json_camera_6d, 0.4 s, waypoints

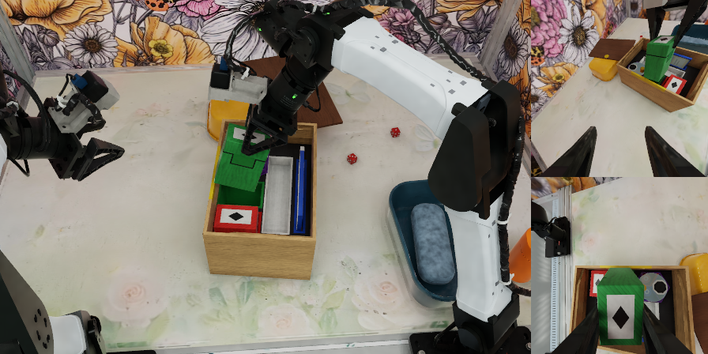R -26 -62 801, -55 60 58, 4 -67 74, 48. L -244 -59 752, 58 -6 81, 58 74 -36, 60. Camera 813, 0 -61 -79
{"right": {"position": [-0.026, -0.062, 0.801], "rotation": [-0.834, -0.431, -0.344, 0.040, -0.670, 0.741], "gripper": 0.048}, "left": {"position": [-0.244, -0.059, 0.752], "rotation": [0.575, -0.674, -0.463, 0.575, 0.736, -0.357], "gripper": 0.060}}

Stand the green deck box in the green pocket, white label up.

{"right": {"position": [-0.027, -0.058, 0.811], "rotation": [-0.874, -0.405, -0.268, 0.053, -0.628, 0.777], "gripper": 0.005}, "left": {"position": [-0.244, -0.059, 0.752], "rotation": [0.575, -0.675, -0.462, 0.575, 0.735, -0.358], "gripper": 0.061}}
